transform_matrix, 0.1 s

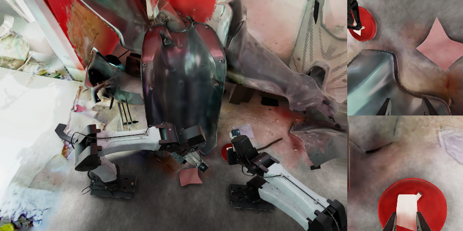R 174 -221 62, 52 14 -85, 24 -97 -1, 27. L 114 -19 158, 16 -35 -92, -70 62 -35, 40. Camera -198 40 990, 51 2 -86, 8 -100 2
right matrix: 0.821 0.244 0.515 0.174 0.201 -0.970 0.139 -0.221 0.534 -0.010 -0.846 0.062; gripper: 0.027
left matrix: -0.700 -0.697 0.157 0.114 -0.699 0.624 -0.348 -0.019 0.145 -0.353 -0.924 0.158; gripper: 0.040

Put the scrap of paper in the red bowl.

right matrix: 0.829 0.239 0.505 0.170 0.201 -0.971 0.128 -0.223 0.521 -0.005 -0.853 0.037; gripper: 0.025
left matrix: -0.701 -0.696 0.157 0.114 -0.699 0.625 -0.348 -0.019 0.144 -0.353 -0.924 0.158
